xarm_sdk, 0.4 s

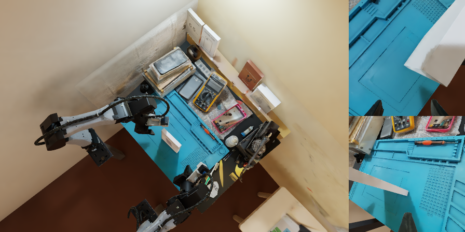R 274 -138 145, 53 57 -63, 34 -82 -46, 0. L 267 90 144, 22 -42 -88, -72 -67 14, 57. Camera 205 -138 1392, 13 16 -98, 78 -62 0
right.set_servo_cartesian([274.4, -137.9, 145.3, -144.0, -38.8, -1.8])
right.set_gripper_position(0)
left.set_servo_cartesian([267.1, 90.0, 143.7, 170.8, -27.3, -42.8])
left.set_gripper_position(518)

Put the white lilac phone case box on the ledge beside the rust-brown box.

right.set_servo_cartesian([274.3, -137.6, 145.6, -143.8, -38.8, -1.8])
left.set_servo_cartesian([281.3, 57.8, 151.9, 177.7, -12.5, -70.9])
left.set_gripper_position(596)
